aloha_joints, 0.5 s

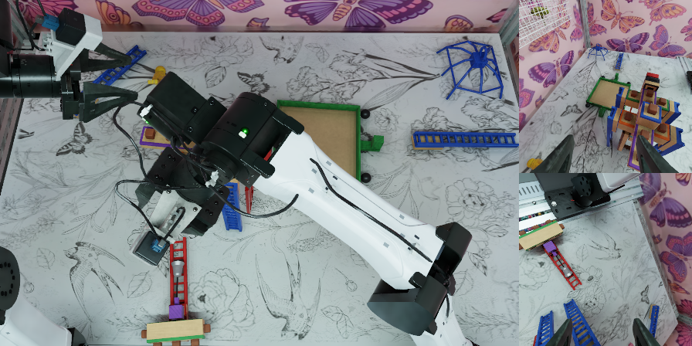R joints 57 123 138 -80 -26 -95, 202 138 269, -18 56 -81, 43 78 45, 54. L joints 8 104 106 -73 68 71, 391 195 324, 24 -90 -36, -97 -25 -1, 60. Camera 3 2 866, 40 0 -92, 0 -100 0
[0.131, 1.819, 1.842, -1.270, 1.190, 1.237, 0.65, 0.986, 2.152, 2.404, -1.399, -0.461, -1.650, 0.59]

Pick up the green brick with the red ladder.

[0.131, 1.851, 1.868, -1.294, 1.194, 1.254, 0.67, 1.169, 2.526, 2.629, -1.624, -0.265, -1.930, 0.60]
